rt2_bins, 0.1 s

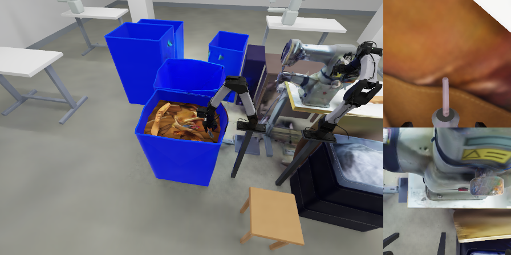R 278 -276 314, 50 0 -87, 1 -100 1, 92. L -13 532 -85, -1 -1 -100, 47 -88 1, 53. Camera -918 494 951, 65 13 -74, 19 -98 -1

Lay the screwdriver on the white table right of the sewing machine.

0 128 128 128 128 128 128 0 128 128 126 128 128 128 108
